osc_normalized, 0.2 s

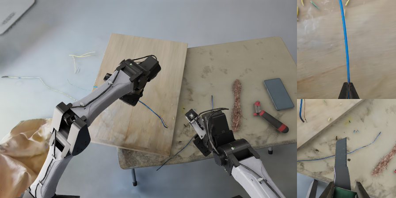R 258 -232 127, 51 4 -86, 60 -73 32, 31. L 413 44 91, 22 17 -96, 91 -39 14, 2. Camera -5 -47 904, 45 2 -89, 5 -100 0

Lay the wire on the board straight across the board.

[0.000, 0.000, 0.000, 0.000, 0.000, 0.000, 1.00, -0.005, 0.005, -0.136, 0.030, 0.074, -0.014, 1.00]
